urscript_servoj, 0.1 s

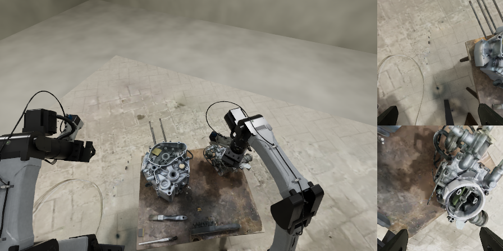R joints 25 112 118 -88 1 -39, 357 -180 207, 13 5 -99, 89 -46 9, 84. L joints 12 78 99 -83 6 12, 283 384 308, 48 0 -88, -2 -100 -1, 92. Camera -48 -13 893, 63 2 -78, 6 -100 2
servoj([0.4279, 1.9624, 2.0587, -1.5337, 0.0094, -0.6766]) # right
rq_move(24) # right
servoj([0.2140, 1.3659, 1.7310, -1.4513, 0.1001, 0.2133]) # left
rq_move(0) # left

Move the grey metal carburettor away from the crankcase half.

servoj([0.3451, 2.1080, 2.2650, -1.5871, -0.0590, -0.6473]) # right
rq_move(22) # right
